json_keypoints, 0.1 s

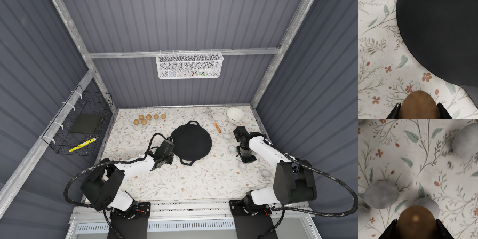R 234 -338 84, 5 -34 -94, -99 -15 0, 41. L 286 120 58, 56 -15 -82, -31 -95 -4, 41. Camera -132 45 890, 64 0 -77, -2 -100 -2
{"right": {"points": [227.6, -297.3, 196.9, 263.6, -333.4, 84.0, 203.4, -342.5, 84.2]}, "left": {"points": [219.4, 138.6, 156.4, 276.5, 91.5, 57.3, 295.6, 149.0, 59.4]}}

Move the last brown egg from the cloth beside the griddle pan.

{"right": {"points": [216.0, -255.8, 196.7, 255.8, -286.6, 84.0, 199.7, -299.2, 82.4]}, "left": {"points": [252.2, 147.4, 162.6, 312.5, 96.9, 67.6, 331.1, 150.4, 67.9]}}
